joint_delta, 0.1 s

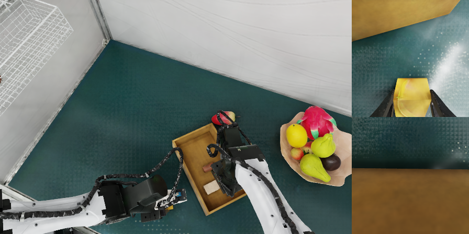R joints 30 124 91 -59 -5 71, 337 -87 18, -7 6 -100, -66 -75 1, 30. L joints -46 88 35 -9 6 11, 209 58 18, 25 -41 -88, -85 -53 0, 47. Camera 158 -15 774, 41 19 -89, 39 -92 -2

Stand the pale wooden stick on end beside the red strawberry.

R498490521466497498496 L507469513456503506495
